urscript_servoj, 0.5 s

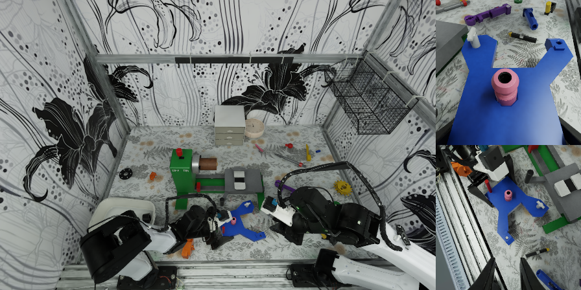R joints 55 47 56 -65 -5 -7, 109 -124 214, 26 50 -83, 89 -45 1, 30. L joints -51 84 12 40 21 11, 162 24 46, 25 -83 -51, -96 -28 -1, 90. Camera -125 60 884, 64 -1 -77, -1 -100 0
servoj([0.9635, 0.8259, 0.9766, -1.1335, -0.0917, -0.1259]) # right
rq_move(174) # right
servoj([-0.8866, 1.4627, 0.2084, 0.6915, 0.3631, 0.1848]) # left
rq_move(13) # left

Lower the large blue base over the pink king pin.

rq_move(176) # right
servoj([-0.8888, 1.5972, 0.1789, 0.8520, 0.3439, 0.1716]) # left
rq_move(53) # left
